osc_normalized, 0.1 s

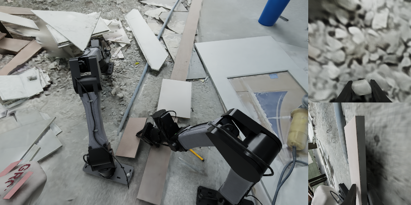R 167 147 20, 8 78 -62, -3 -62 -78, 17. L 522 469 -6, 40 7 -91, 18 -98 0, 29. Camera -128 -5 709, 57 16 -80, 27 -96 -1

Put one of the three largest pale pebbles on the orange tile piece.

[0.003, -0.001, -0.001, 0.000, 0.000, 0.000, 0.48, 0.002, -0.003, 0.000, 0.000, 0.000, 0.000, 0.91]
